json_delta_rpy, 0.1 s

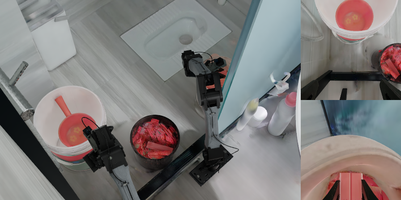R 277 -559 297, -50 -79 -36, -84 55 -3, 32. L 273 167 506, 48 1 -87, 1 -100 0, 92. Camera -224 349 1874, 35 -31 -89, -66 -75 0

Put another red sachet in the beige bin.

{"right": {"grip": 0.25}}
